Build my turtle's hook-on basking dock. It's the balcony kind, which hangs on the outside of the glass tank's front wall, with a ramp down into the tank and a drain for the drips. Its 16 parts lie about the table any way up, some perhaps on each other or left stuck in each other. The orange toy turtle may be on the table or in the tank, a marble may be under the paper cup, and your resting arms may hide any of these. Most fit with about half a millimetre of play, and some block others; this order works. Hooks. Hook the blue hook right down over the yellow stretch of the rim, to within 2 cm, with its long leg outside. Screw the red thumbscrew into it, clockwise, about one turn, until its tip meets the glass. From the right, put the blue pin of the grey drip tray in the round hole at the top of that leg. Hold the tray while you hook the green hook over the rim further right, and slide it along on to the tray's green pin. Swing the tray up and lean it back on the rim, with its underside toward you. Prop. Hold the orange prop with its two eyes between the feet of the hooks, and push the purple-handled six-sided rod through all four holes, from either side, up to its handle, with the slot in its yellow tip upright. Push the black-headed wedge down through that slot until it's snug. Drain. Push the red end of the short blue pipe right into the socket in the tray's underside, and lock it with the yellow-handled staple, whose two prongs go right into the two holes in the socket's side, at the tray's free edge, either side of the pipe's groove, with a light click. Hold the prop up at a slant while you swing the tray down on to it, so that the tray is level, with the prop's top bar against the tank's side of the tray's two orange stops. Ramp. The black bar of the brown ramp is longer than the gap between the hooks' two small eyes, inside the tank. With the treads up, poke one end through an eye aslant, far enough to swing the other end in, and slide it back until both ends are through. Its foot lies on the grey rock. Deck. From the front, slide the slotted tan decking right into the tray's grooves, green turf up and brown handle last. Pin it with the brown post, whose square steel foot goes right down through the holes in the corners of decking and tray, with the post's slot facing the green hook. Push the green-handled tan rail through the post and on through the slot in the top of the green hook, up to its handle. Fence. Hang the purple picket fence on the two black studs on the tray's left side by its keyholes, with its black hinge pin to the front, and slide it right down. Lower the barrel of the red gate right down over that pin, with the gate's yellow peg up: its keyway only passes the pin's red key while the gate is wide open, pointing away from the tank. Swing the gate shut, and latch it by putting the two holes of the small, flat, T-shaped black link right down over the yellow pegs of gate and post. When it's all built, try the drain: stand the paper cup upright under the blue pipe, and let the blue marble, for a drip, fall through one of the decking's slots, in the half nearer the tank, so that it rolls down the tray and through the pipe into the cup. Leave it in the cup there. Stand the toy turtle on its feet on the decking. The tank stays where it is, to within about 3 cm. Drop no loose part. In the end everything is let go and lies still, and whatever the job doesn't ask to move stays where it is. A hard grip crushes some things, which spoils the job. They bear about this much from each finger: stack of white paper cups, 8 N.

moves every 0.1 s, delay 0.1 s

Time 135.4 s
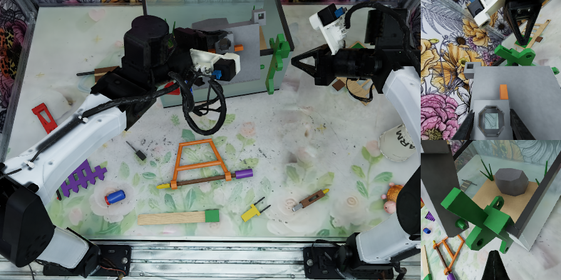C571 R542664350423551538561541568000 L504644347579528555509583445038

R499495496499498502500
R499497496
R499499497
R499499498
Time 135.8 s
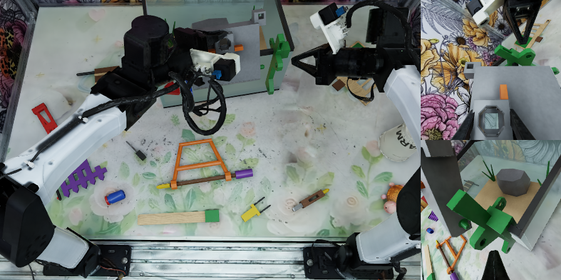C571 R542663349422550537560543568000 L504644347579528555509583445038

hold
hold
hold
hold
